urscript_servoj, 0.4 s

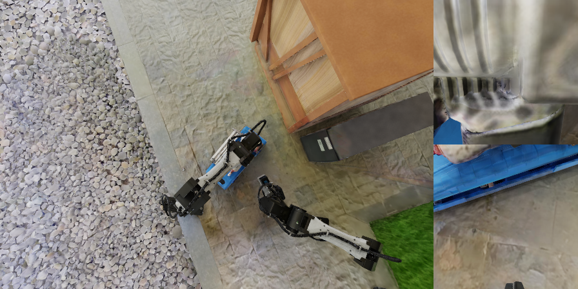R joints 73 70 54 -45 20 31, 143 -47 162, 46 32 -83, 59 -81 1, 0. L joints -39 107 82 -58 9 -8, 274 53 96, 0 -20 -98, -52 -84 17, 44. Camera 164 163 1192, 14 2 -99, 13 -99 0
servoj([1.2673, 1.2275, 0.9471, -0.7925, 0.3479, 0.5451]) # right
rq_move(255) # right
servoj([-0.6803, 1.8596, 1.4361, -1.0150, 0.1611, -0.1434]) # left
rq_move(135) # left

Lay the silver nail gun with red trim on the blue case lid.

servoj([-0.6818, 1.8713, 1.4375, -1.0039, 0.1737, -0.1303]) # left
rq_move(255) # left
